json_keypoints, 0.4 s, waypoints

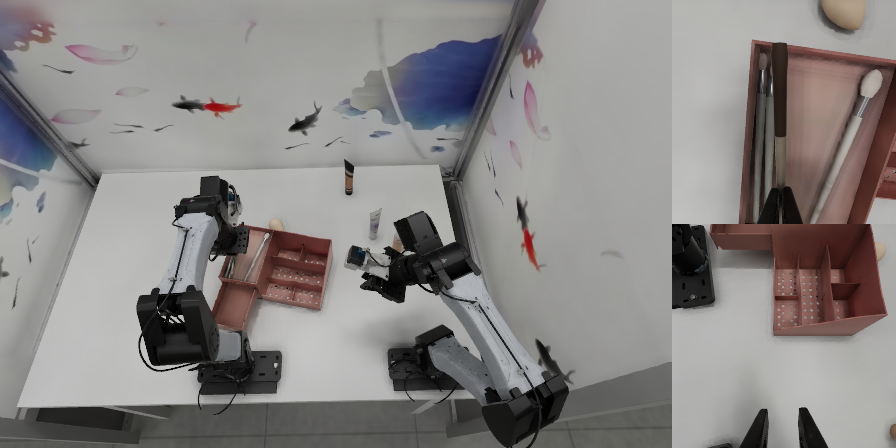R 136 -76 206, 14 63 -77, 98 -21 0, 21. L 258 244 138, 16 0 -99, -8 -100 -1, 4. Camera -191 -20 990, 52 1 -85, -2 -100 -2
{"right": {"points": [119.5, -151.0, 297.7, 115.8, -71.3, 205.8, 156.2, -79.9, 205.9]}, "left": {"points": [237.9, 244.7, 256.6, 256.7, 232.1, 138.1, 258.6, 256.2, 138.3]}}

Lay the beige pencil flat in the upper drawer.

{"right": {"points": [119.6, -151.1, 297.6, 115.6, -71.2, 205.8, 156.4, -80.0, 205.9]}, "left": {"points": [133.9, 271.1, 266.3, 138.5, 256.0, 146.9, 149.0, 273.1, 146.8]}}
